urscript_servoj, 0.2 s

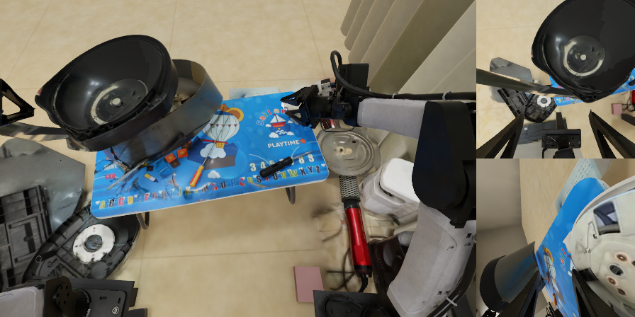R joints 5 127 82 -1 -42 56, 520 -149 51, 45 72 -52, -29 -43 -85, 44. L joints 13 78 99 -84 7 11, 277 354 304, 48 -1 -88, 1 -100 1, 92. Camera 60 -29 587, 47 2 -88, 4 -100 0
servoj([0.0865, 2.2230, 1.4228, -0.0127, -0.7408, 0.9736]) # right
rq_move(134) # right
servoj([0.2290, 1.3543, 1.7248, -1.4684, 0.1241, 0.1887]) # left
rq_move(0) # left

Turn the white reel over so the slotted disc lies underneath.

servoj([0.0822, 2.2203, 1.4137, -0.0107, -0.7376, 0.9739]) # right
rq_move(132) # right
